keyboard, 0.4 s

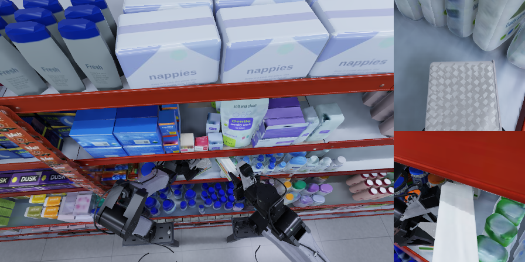R 118 746 263, -51 30 81, 84 0 54, 22. L -11 925 355, 64 68 35, 49 -2 -87, 46. Camera 980, -2 86 51, 100 2 0

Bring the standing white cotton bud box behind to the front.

R> x5 L> z17
